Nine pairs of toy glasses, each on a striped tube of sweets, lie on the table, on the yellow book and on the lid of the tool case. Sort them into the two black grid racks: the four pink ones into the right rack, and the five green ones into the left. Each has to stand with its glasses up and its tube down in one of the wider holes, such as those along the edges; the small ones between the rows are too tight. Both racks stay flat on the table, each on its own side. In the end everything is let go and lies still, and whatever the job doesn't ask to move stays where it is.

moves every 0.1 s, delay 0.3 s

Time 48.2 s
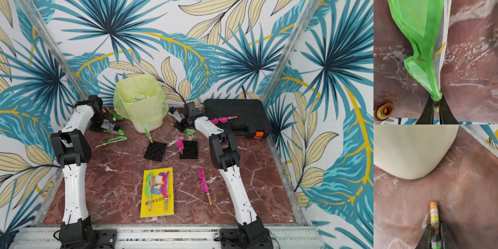C552 R486694404438570536551501586013 L378695391481597512486510402009

R501428509513503506489 L503458498508498493491
R502430507512503506489 L508465497506499491491
R506428500511504506490 L511468493505498488491
R504429502511504506490 L509468494505498490491
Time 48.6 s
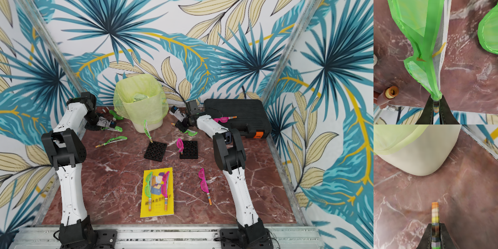C552 R489686399439571536553501585011 L378687390489598517490516402009

R502429507513503506490 L505466496506499493491
R502425504513504506490 L507462496507498492491
R505423496512504506490 L511460493507498489491
R504429497511504506490 L510462495507498490491
